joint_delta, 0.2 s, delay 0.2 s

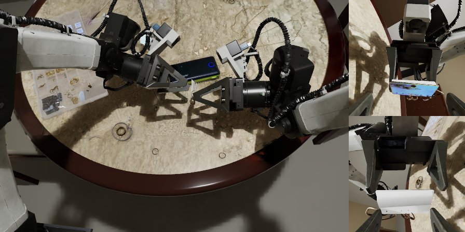R joints 23 120 48 56 -69 47, 323 -5 106, -4 99 -9, 49 -6 -87, 64. L joints -17 123 74 -15 82 1, 348 33 114, -23 -97 -12, -46 0 89, 94. Camera 42 -13 568, 44 11 -89, 10 -99 -7

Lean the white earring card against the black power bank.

R500500500500500500497 L481497477648490382500
